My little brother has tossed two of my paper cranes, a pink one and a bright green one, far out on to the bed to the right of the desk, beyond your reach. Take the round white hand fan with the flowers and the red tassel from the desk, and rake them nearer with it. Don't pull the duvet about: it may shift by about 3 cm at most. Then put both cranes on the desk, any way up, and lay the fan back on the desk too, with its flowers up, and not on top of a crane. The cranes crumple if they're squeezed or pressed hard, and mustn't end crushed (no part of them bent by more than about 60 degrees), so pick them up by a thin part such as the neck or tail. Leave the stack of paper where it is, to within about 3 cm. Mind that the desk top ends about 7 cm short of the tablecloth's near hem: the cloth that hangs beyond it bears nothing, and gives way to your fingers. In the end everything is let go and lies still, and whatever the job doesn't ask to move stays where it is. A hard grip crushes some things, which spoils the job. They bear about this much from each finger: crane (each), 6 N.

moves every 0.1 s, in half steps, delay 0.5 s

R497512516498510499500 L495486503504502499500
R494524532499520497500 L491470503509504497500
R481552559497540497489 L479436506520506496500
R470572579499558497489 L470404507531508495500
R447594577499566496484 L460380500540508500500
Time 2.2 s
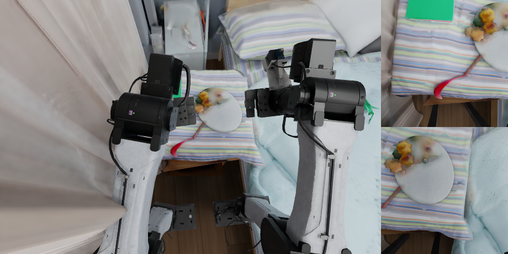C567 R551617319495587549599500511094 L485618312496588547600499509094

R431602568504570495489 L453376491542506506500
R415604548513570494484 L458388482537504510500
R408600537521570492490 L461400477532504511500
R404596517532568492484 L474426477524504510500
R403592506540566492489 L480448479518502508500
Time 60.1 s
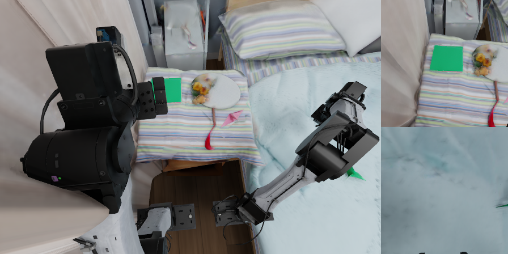C567 R642687328542590509558480421028 L471586312493565576600500508094

R553506448496528486500
R537498466497518489500
R528490478499512489500
R523486489499508491500
R520486490499506491500
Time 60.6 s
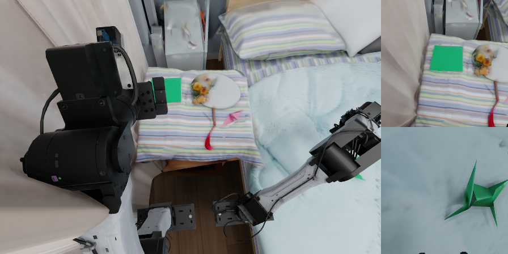C567 R662696309550586488526472408028 L471586312493565576600500508094

R518486489498506493500
R518488491498506493500
R516488490500506494500
R511494493
R504500493
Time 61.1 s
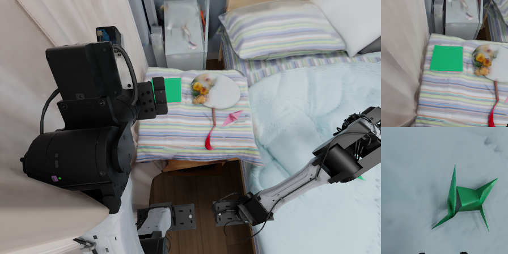C567 R665698305551584484518471406028 L471586312493565576600500508094

hold
hold
hold
hold
R513512504503498499500
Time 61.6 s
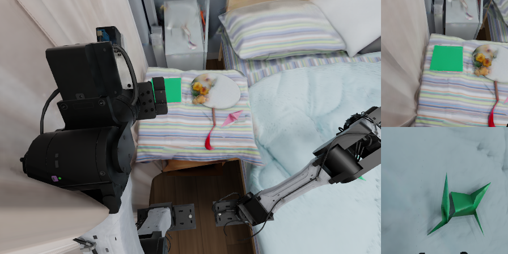C567 R668697304553583482515470406028 L471586312493565576600500508094

R530522506506496496500
R539546498503496497500
R544562489
R537560489502494501500
R532552494501492503500
R527538501504492501500
R528530505504492501500
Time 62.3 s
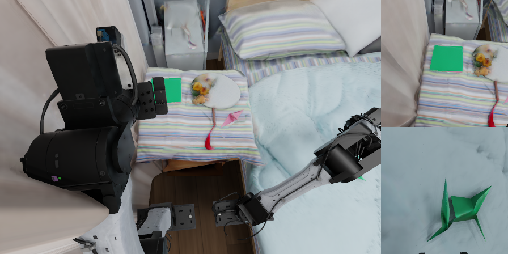C567 R670699304554582482513470405028 L471586312493565576600500508094

R522528503502492501500
R516530501501492503500
R508522503501492504500
R504510506501494504500
R503500509501494503500
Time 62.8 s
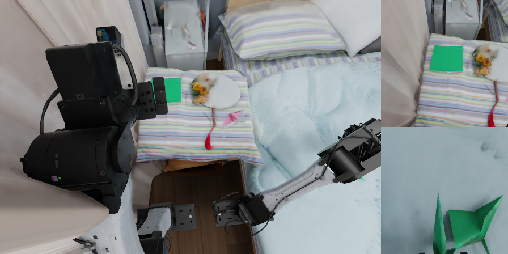C567 R676711300554582480512470405028 L471586312493565576600500508094

R501498509501494503500
R496502507501494504500
R494504506501492504500
R494504504501494504500
R494502504
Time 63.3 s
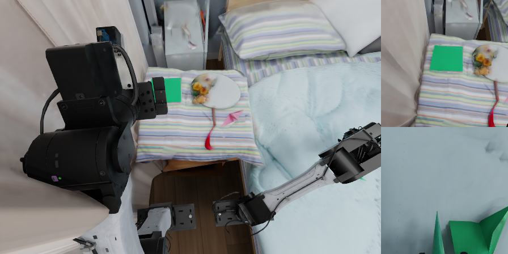C567 R679716299554582480512469406028 L471586312493565576600500508094

R495502503
hold
hold
hold
R498498499500500500485
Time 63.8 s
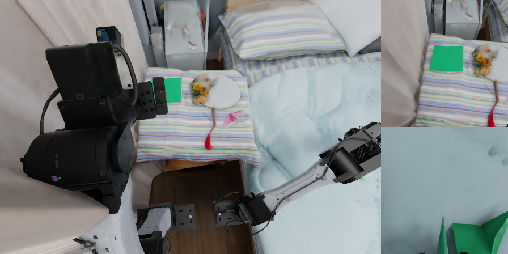C567 R679715299554582482514470406028 L471586312493565576600500508094

R500498500500500500485
R500498500500500500492
hold
hold
R500498500
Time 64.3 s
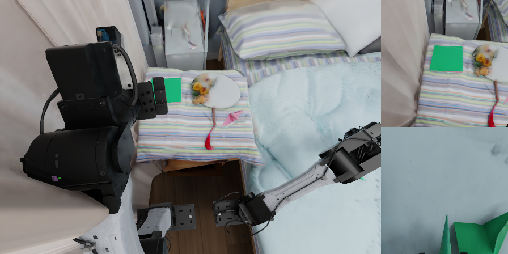C567 R679716300553583483515470406025 L471586312493565576600500508094

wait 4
R495488496499500502500
R490478492496500505500
R485452495496500505500
R482424498496498505500
R465392522499494502500
R452374543501488498500
R440374560504484495500
R436384572504482493500
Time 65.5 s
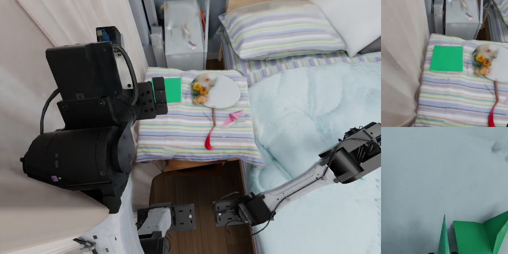C567 R678716299551584482516470406014 L471586312493565576600500508094

R448412555504486495500
R463434536504490495500
R480460515
R489474501
R498478499
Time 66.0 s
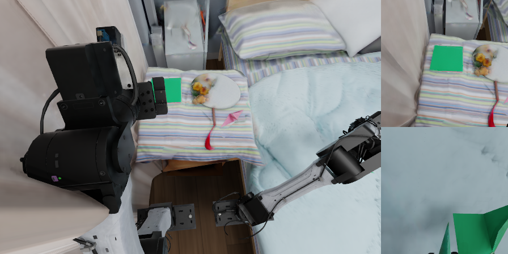C567 R670699304552584484522469407014 L471586312493565576600500508094

R500478500
R501476503
R501476503
R501476503
R501482503
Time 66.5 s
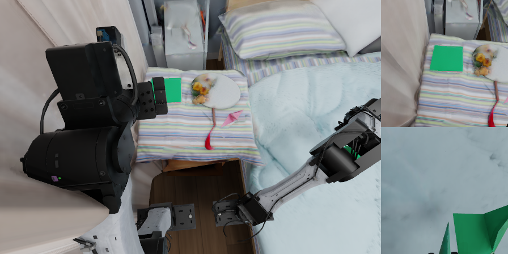C567 R664691311553584489528470409014 L471586312493565576600500508094

R502492501
hold
R500504500
R500504500
R500504500
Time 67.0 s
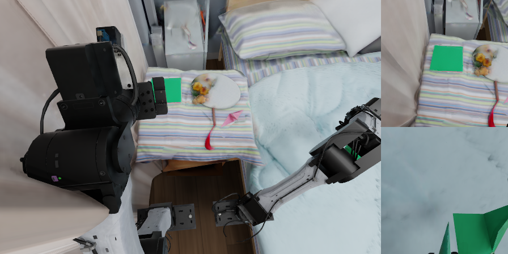C567 R664689311554583489528470409014 L471586312493565576600500508094

R500504500
R500504500
R500504500
R501504498
hold
R500504500
R486500518499494502500
R472496535499486504500
R441486569497470508500
R414474600499454510500
R391458620499442508500
R382446623500438506500
R378442616501438504500
R374444606501438504500
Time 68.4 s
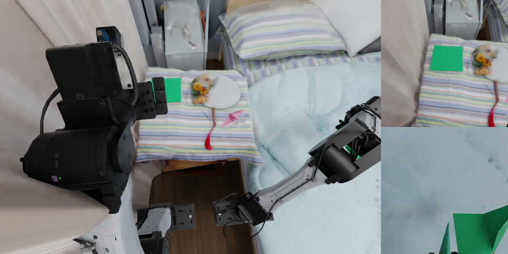C567 R663688313554583490529470409014 L471586312493565576600500508094

R366452595498436506500
R361454589499436504500
R355454583499434504500
R350454577499434502500
R345456567499432502500
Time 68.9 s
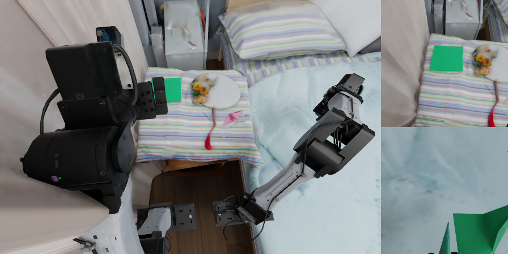C567 R641681337551586509560473425014 L471586312493565576600500508094

R340460559502432501500
R337464547502432501500
R333468542502432501500
R333468535504430499500
R329472526506430500500
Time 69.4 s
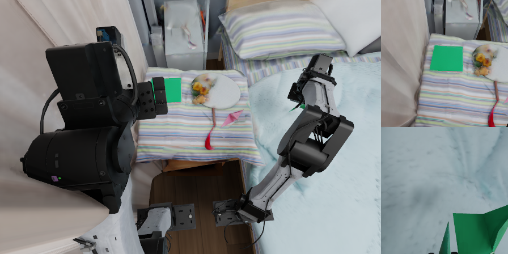C567 R612673355541587528585474455014 L471586312493565576600500508094

R327476514506428500500
R328474511511428499500
R327476502513426500500
R327480494513426500500
R327484481513426500500
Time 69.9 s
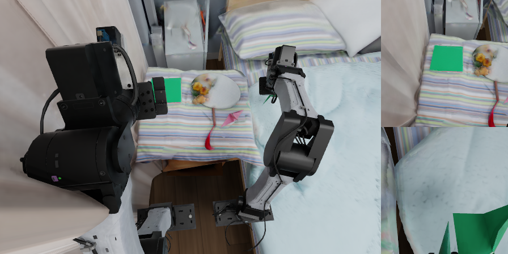C567 R579667363525587542597475494014 L471586312493565576600500508094

R328486473515426501500
R331490457515424501500
R334490447516424503500
R342490437516426503500
R345490432518426504500
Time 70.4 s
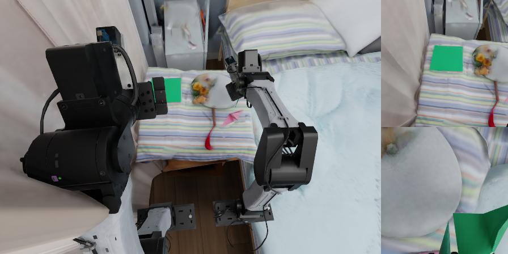C567 R544666362503587550590475537014 L471586312493565576600500508094

R363486444523434506500
R377484459527442509500
R421512472519460506500
R455542477509474503500
R481550487504486501500
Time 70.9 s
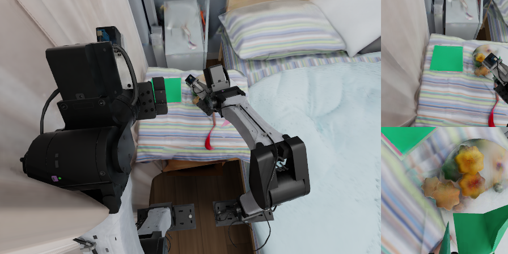C567 R512667349480585549564473572014 L471586312493565576600500508094

R487542496503490503500
R487538500501492503500
R492542493497492501500
R492534493496492499500
R489522496497492501500
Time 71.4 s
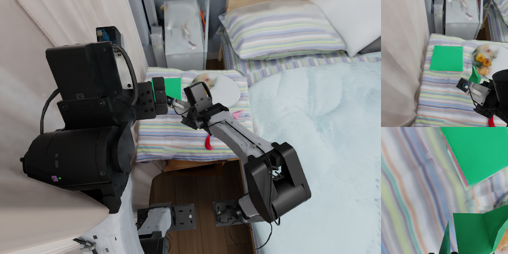C567 R496673339467582546542470585014 L471586312493565576600500508094

R487510500501492503500
R487508500501492503500
R487508500501492503500
R487508500499492502500
R490508499499494502500
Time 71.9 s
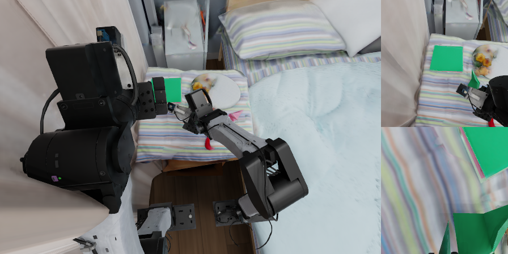C567 R497679337467584544542471586014 L471586312493565576600500508094

R492506497
R496502499
hold
hold
hold
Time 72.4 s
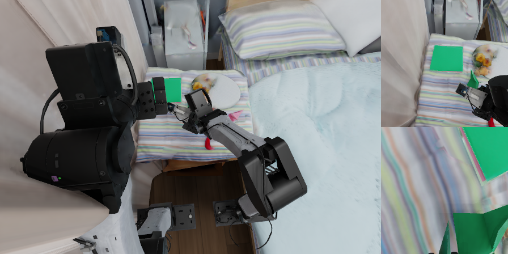C567 R496680337466583544540471587014 L471586312493565576600500508094

R500502500500500500514
R500502500500500500514
R500502500500500500508
hold
hold
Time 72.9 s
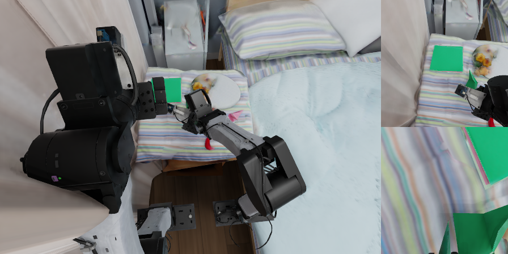C567 R495680337465583543539471587014 L471586312493565576600500508094

hold
hold
hold
hold
hold
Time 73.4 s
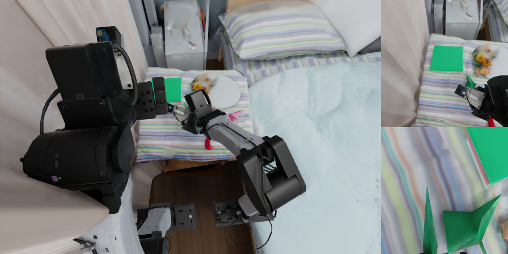C567 R495680337465583543539471587028 L471586312493565576600500508094

R509490484495500496500
R518480470487500494500
R536468440474498489500
R549448421466494487500
R556400445475494492500
R562372472484496497500
R565352494497500501500
R564346498505500504500
R554362495509500505500
R548374495513500506500
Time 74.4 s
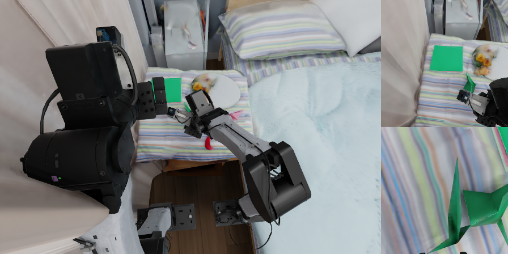C567 R499678330468589532536479591028 L471586312493565576600500508094

R535404495513500504500
R527422496513500504500
R515448492508500503500
R511462493
R507470492
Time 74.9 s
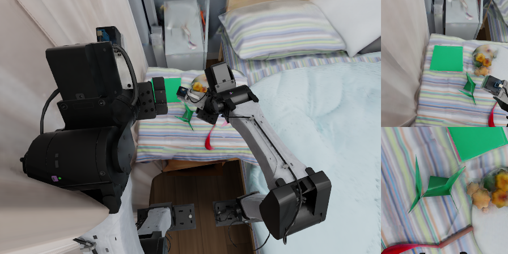C567 R509650334466586537538476589028 L471586312493565576600500508094

R507472492
R508472494
R508472494
R506474496
R504482495
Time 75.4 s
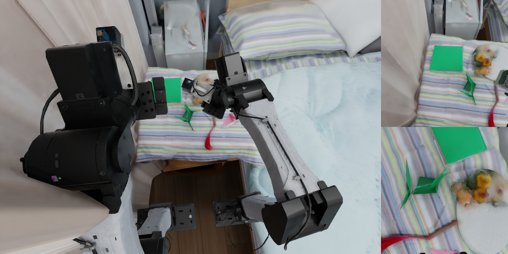C567 R513642334465584541538472588028 L471586312493565576600500508094

R501492496
hold
hold
hold
hold
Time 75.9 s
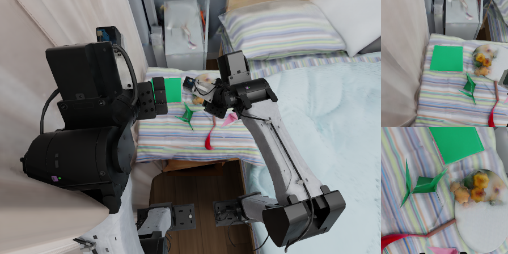C567 R513639334465583543539471588028 L471586312493565576600500508094

hold
hold
hold
hold
hold
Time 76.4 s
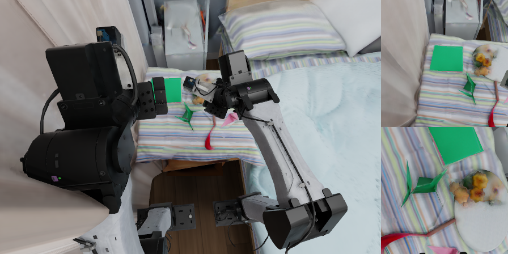C567 R513638333465583543539471588028 L471586312493565576600500508094

hold
hold
hold
hold
hold
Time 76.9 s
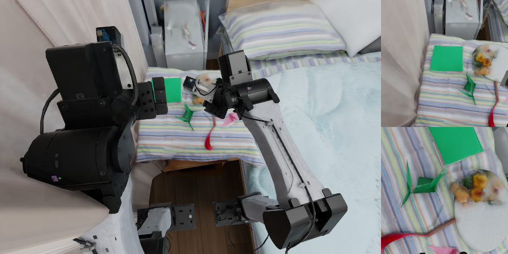C567 R513638333465583543539471588028 L471586312493565576600500508094

hold
hold
hold
hold
hold
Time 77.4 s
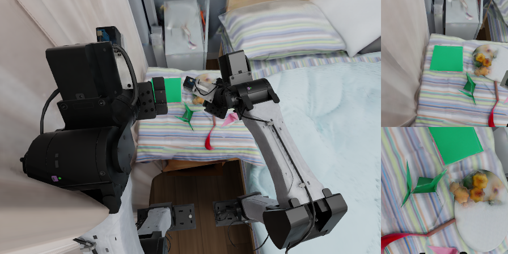C567 R513638333465583543539471588028 L471586312493565576600500508094

done
